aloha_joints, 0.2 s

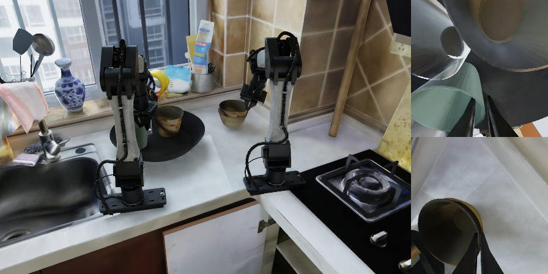R joints -8 101 72 -41 -9 21, 395 -259 284, 35 11 -93, -42 -87 -26, 5. L joints -8 99 74 -64 2 19, 311 178 286, 1 -4 -100, -46 -89 3, 20. Camera -756 150 898, 83 -16 -53, -19 -98 0
[-0.145, 1.732, 1.291, -1.110, 0.039, 0.332, 0.21, -0.135, 1.766, 1.263, -0.723, -0.158, 0.368, 0.05]

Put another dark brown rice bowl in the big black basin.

[-0.125, 1.677, 1.418, -1.260, 0.040, 0.325, 0.22, -0.140, 1.745, 1.336, -0.815, -0.170, 0.351, 0.00]
